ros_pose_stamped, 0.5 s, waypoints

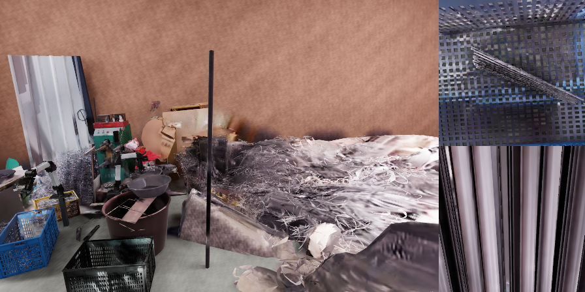R 106 -601 581, 3 -4 -100, -91 -42 -2, 35. L -347 450 575, -13 36 -92, 98 18 -7, 95. Camera -2707 -1062 1608, 95 -19 -24, -19 -98 0
right_pose: {position: {x: 0.1062, y: -0.6006, z: 0.5814}, orientation: {x: 0.842, y: -0.539, z: 0.024, w: 0.007}}
right_gripper: {position: 0.0349}
left_pose: {position: {x: -0.3465, y: 0.4499, z: 0.5748}, orientation: {x: -0.631, y: -0.750, z: -0.098, w: 0.171}}
left_gripper: {position: 0.0946}

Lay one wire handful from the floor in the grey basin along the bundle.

right_pose: {position: {x: 0.0900, y: -0.6452, z: 0.5839}, orientation: {x: 0.842, y: -0.533, z: 0.065, w: 0.054}}
right_gripper: {position: 0.0000}
left_pose: {position: {x: -0.3568, y: 0.4186, z: 0.5635}, orientation: {x: -0.607, y: -0.768, z: -0.111, w: 0.168}}
